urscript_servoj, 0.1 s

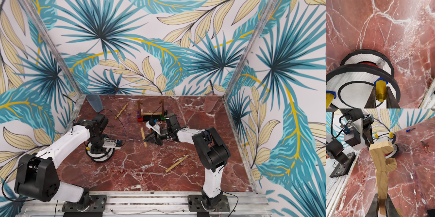R joints 27 110 58 7 -65 -20, 298 20 120, -15 94 -30, 93 3 -36, 11. L joints -14 84 61 -66 0 74, 238 248 107, 0 0 -100, -100 -5 0, 14. Camera -110 -60 911, 63 -2 -78, 0 -100 2
servoj([0.4735, 1.9186, 1.0187, 0.1280, -1.1277, -0.3507]) # right
rq_move(225) # right
servoj([-0.2398, 1.4730, 1.0593, -1.1475, -0.0014, 1.2865]) # left
rq_move(216) # left

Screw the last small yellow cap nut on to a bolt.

rq_move(255) # right
servoj([-0.2402, 1.4705, 1.0489, -1.1396, -0.0019, 1.3959]) # left
rq_move(255) # left
